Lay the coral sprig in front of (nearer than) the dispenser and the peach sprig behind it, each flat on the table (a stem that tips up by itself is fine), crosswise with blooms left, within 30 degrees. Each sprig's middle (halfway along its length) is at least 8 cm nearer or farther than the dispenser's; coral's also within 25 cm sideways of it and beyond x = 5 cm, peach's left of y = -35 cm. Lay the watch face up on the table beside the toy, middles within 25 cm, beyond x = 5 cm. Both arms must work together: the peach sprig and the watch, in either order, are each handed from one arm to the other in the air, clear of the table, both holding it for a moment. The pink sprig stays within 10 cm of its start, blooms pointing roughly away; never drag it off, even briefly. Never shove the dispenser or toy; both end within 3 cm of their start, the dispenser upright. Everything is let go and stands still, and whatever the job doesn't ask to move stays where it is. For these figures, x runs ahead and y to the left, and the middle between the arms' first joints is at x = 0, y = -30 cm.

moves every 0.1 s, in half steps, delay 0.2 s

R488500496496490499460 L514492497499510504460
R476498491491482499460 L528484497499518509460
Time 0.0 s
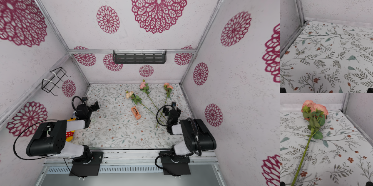C550 R572675357529529591596492472094 L390670365479532592597500522095

R459496486485470499460 L546472493499530515463
R450494483480462498480 L560460490501538521484
R444504479474456498489 L572458488501544523492
R442512477470454498500 L576464487498548524500
R440514478469454496500 L576470487496548525500
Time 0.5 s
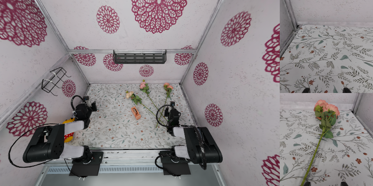C550 R566673355514534593599490488036 L396664364490530595599507509041

R437508481471452495500 L576468487496550527500
R437502481472452497500 L577460491498550526500
R437500481472450497500 L578452493500550525500
R438498479474450498500 L578450493502550525500
R437498477474450498500 L577452491502550525500
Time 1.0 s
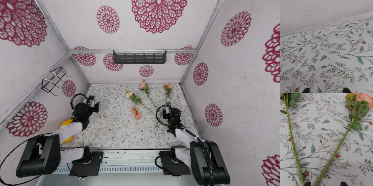C550 R555674351490550586598489518036 L409660362512533594596520481041

R438496472474450498500 L576456487500550525500
R437492475474450498500 L576454487500550525500
R439490474478452499500 L571454485501548523500
R445492474478458499500 L564460485501542521500
R449500475481462500500 L554468484500536519500
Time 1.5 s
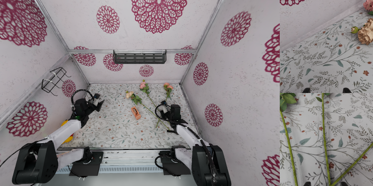C550 R546673348469562572589492544036 L422652361533537587583533455041

R462500481485472501500 L540474487502528512500
R470498485490476501500 L532474489503524509500
R471494489492478501500 L528474490503520508500
R470490493492480501500 L529468492504520507500
R471486495494480502500 L530466494504520507500
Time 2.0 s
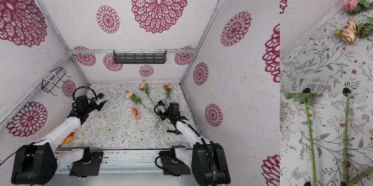C550 R540674345460569560581497558036 L428650360542541581572538442041

R473486494494482502500 L528470495504518507500
R475488494494482502500 L528472495504518505500
R475488494494482502500 L527474493504518505500
R480490496496486501500 L521478495503514503500
R484490497499488503500 L516482497503510501500
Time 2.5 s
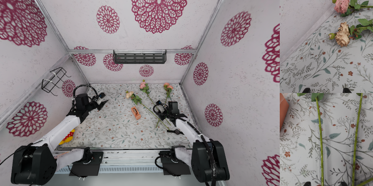C550 R537674344455571554576499564036 L431647359547543577566541437041

R487490498499492503500 L512484498503508501500
R487488500501492502500 L511484501502506499500
R488488502501494502500 L511482501504506499500
R489486504501494504500 L511480501504506499500
R491488503 L509484501504506499500
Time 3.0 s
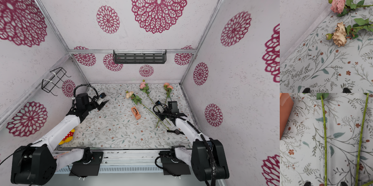C550 R536674343454572552575500567036 L432647358548544576564542435041

R494492502 L506488500
L504496499
hold
hold
hold
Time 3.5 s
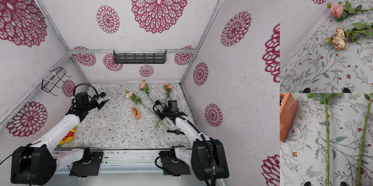C550 R535672343452571551573501568036 L433645359551542575562543434041

hold
R492522513500500500494
R484544522500500500494
R475566534
R476570535
R484566533506506498500
R494542525508508497500
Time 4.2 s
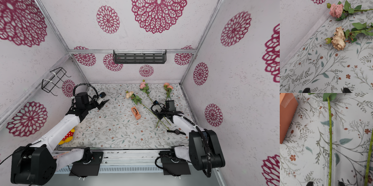C550 R531681347450573547570503571031 L433645359551542575562542434041

R499532522508510499500
R500530519508508499500
R502540512504508499500
R502540506501508497500
R503532503501508497500
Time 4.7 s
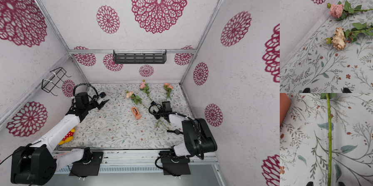C550 R529688351450571549571502571031 L433645359551542575562542434041

R503526503501508497500
R505528503501508497500
R504532501499508498500
R506532498499506498500
R505526496499506498500
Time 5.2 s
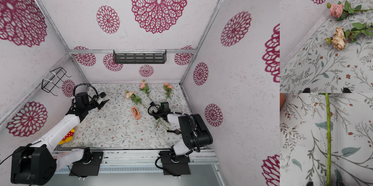C550 R528692352450571550571501571031 L433645359551542575562542434041

R507518496499506498500
R506514494499506498500
R508514491499506498500
R508516491497506499500
R508516491497506497500
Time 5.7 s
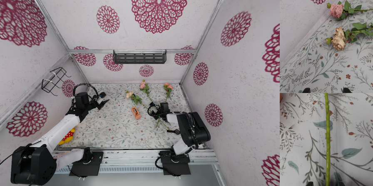C550 R527693353450570550571500571031 L433645359551542575562542434041

R508514491497506497500
R505508496
R504504499
hold
hold
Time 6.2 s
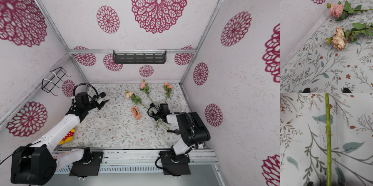C550 R528695352452572550573501569031 L433645359551542575562542434041

hold
hold
R499500498500500500469
R499500498500500500469
R499500498500500500487
